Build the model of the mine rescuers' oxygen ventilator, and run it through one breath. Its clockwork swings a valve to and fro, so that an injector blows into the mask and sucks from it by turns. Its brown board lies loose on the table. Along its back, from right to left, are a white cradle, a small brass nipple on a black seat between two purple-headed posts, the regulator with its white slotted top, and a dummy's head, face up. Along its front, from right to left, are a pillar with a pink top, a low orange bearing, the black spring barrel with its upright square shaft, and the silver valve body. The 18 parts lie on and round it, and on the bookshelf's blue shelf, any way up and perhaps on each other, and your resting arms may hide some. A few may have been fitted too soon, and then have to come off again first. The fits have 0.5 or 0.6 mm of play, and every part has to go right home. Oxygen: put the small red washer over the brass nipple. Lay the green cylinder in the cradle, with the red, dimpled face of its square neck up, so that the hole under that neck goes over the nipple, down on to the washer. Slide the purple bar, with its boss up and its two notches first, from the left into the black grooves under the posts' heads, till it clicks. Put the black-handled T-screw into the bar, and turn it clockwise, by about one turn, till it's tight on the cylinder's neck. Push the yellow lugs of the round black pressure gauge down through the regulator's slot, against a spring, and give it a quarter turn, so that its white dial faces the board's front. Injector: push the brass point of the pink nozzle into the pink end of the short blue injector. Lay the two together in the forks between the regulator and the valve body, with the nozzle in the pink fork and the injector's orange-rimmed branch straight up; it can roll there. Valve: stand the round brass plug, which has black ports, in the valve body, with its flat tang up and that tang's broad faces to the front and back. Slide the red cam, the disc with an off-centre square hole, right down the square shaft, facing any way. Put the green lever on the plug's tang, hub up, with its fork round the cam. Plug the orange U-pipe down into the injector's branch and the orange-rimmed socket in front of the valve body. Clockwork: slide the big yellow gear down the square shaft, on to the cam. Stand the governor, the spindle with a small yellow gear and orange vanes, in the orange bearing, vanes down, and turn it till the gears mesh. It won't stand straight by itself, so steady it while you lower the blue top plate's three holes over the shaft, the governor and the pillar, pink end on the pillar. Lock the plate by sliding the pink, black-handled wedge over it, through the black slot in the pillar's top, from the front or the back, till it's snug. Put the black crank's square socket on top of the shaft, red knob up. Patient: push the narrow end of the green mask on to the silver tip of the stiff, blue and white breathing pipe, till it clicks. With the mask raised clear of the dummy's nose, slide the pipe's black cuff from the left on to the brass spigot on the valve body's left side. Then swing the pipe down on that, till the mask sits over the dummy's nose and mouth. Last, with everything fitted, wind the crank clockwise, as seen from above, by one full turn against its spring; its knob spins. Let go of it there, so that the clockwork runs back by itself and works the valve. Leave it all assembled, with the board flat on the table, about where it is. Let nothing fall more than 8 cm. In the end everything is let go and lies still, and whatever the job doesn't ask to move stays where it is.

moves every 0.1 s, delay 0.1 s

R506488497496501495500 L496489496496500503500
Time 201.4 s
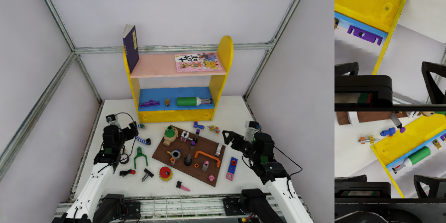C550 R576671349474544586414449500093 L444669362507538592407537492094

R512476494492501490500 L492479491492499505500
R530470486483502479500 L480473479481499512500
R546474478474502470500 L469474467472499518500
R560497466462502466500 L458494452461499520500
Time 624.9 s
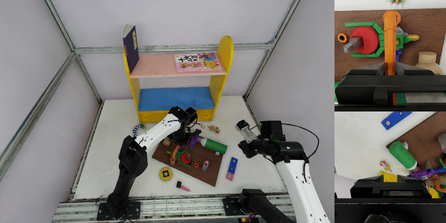C550 R589670333493585552405510471026 L511690344503600500411502546013

R564503483489554505500 L497507504
R569502483491554504500 L498506503
R564503484494545503500 L499504502
R556504486495536501500 L499502501
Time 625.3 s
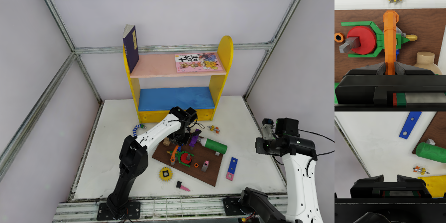C550 R611670330515589543404503527026 L510691345501600500411501545013

R533503490497520501500 L499503501
R516500495498509499500 L500502501
R505498499499503499500 L500502501
R503498500 L500502501
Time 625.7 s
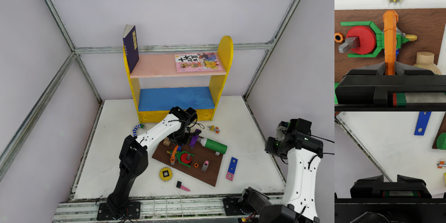C550 R618671327521591537410503543026 L510692345501600500411501545013

R503499500
R503500499
R503500499
R502500499
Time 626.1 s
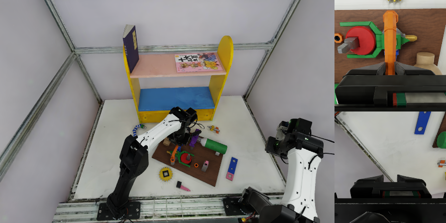C550 R618671327521590537410503543026 L510692345500600500411501545013

R502500500
R503500500
R503500499
R503500499
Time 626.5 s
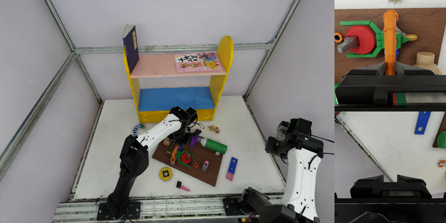C550 R619671327521590537410503544026 L510692345501600500411501545013

R502500500
R502500500
R502500499
R503500499
R503500499
R502500500
R502500500
R502500499
R503500499
R503500499
R502500500
R502500500
R502500499
R503500499 L499503500
R503500500 L499505500
R502500500 L499508500
R502500500 L498510500501499500490
R502500499 L498509500
R503500499 L499504501
R503500499
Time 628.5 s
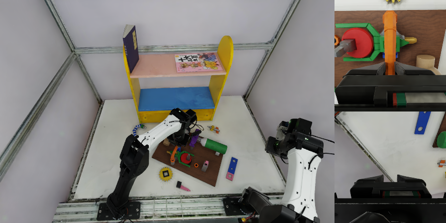C550 R619671327521590537410503544026 L510695345499600499411500545013

R502500500
R502500500
R502500499
R503500499
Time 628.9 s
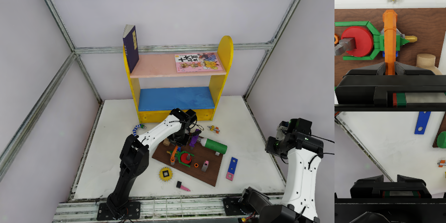C550 R619671327521590537410503544026 L510696345500600500411500545013

R503500499 L499497499
R502500500 L500495500
R502500500 L500495500
R502500500 L500495500
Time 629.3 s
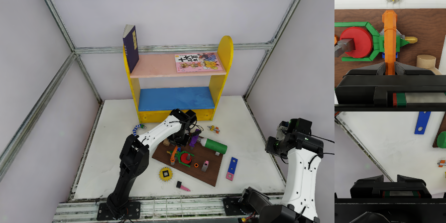C550 R619671327521590537410503544026 L510696345500600500410500544013

R503500499 L500495500
R503500499 L500494499
R502500499 L500494499
L500495499
L500495499
L500494499
L500494499
L500494499
L500494499
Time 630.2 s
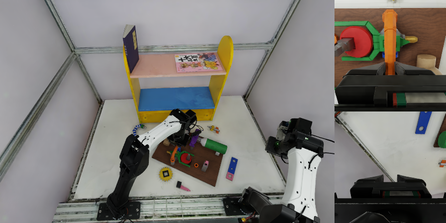C550 R619671327522590537410504544026 L510696345500600500410500544013

L500494499
L500495499
L500497499
hold
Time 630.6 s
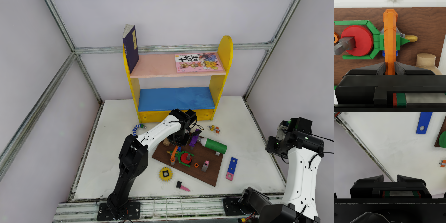C550 R619671327522591536410504544026 L510695345501600501410500544013

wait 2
L499502499498501500490
L499503498
L499504498
L500506498
L500507499
L501507500
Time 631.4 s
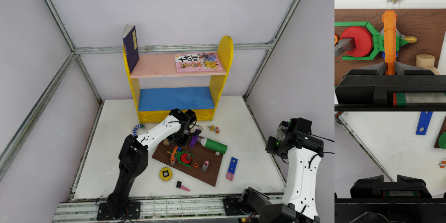C550 R619671327522591536410504544026 L509696345500600500410500544013

L502509500
L502510500
L502511500
L502510500
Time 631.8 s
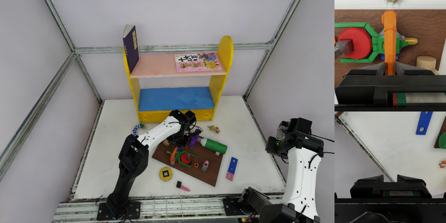C550 R619671327522591536410504544026 L509698345500600500410500544013

L501510499
L501510499
L501507499
L500504499
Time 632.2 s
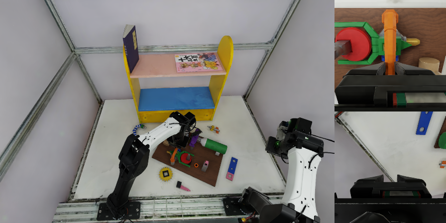C550 R619671327522591536410504544026 L509700345501600500410500544013

L500504499
L500504499
L500504499
L500504499
